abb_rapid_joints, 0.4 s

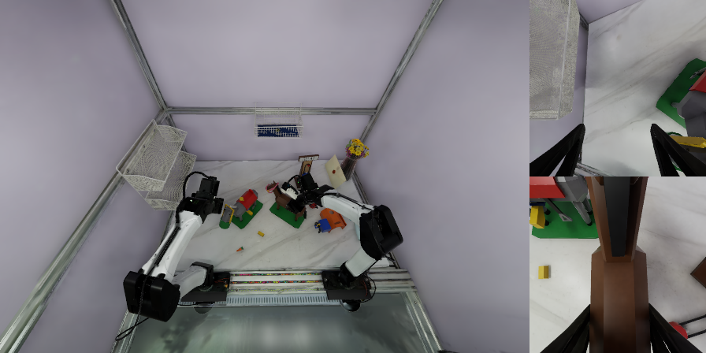R joints 27 95 64 -31 -14 -22, 337 -89 104, 30 41 -86, 80 -61 -1, 62. L joints -11 65 58 -51 -23 1, 289 313 202, 56 29 -78, 0 -94 -35, 85. Camera -125 63 892, 63 -2 -77, -1 -100 1
T_ROB_R: MoveAbsJ [27.1,95.0,64.3,-30.5,-13.6,-22.4], vmax, fine, tool0;
T_ROB_R: g_MoveTo 61.7;
T_ROB_L: MoveAbsJ [-11.2,65.0,58.0,-50.6,-23.4,1.4], vmax, fine, tool0;
T_ROB_L: g_MoveTo 85.1;

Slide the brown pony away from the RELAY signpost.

T_ROB_R: MoveAbsJ [27.1,95.1,65.1,-31.5,-13.2,-22.6], vmax, fine, tool0;
T_ROB_R: g_MoveTo 21.1;
T_ROB_L: g_MoveTo 84.8;
